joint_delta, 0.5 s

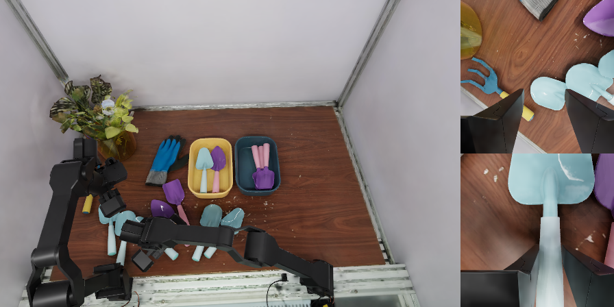R joints 77 138 116 -56 7 28, 132 193 26, 17 19 -97, 75 -66 0, 17. L joints 6 74 68 -66 0 64, 268 338 175, 30 4 -95, -80 -53 -27, 37. Camera -111 -21 967, 53 -3 -84, -3 -100 1

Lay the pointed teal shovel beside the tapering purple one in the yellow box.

R376375443448484522483 L500500500500500500501
